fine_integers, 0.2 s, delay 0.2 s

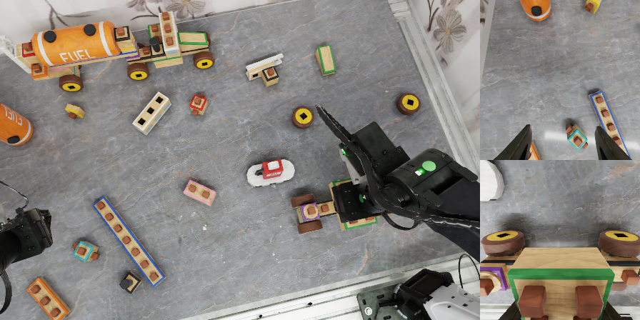R 207 -231 97, 3 2 -100, -1 -100 -2, 63. L 297 359 156, 50 5 -87, 10 -99 0, 65. Camera 162 7 759, 26 -6 -96, -22 -98 0
20735,-23068,9719,-31247,126,-533,6316,29657,35936,15556,-30035,-1558,-8026,6502

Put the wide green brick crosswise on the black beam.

20845,-23177,9490,-31293,229,-674,2237,29648,35931,15533,-30048,-1560,-8006,6542
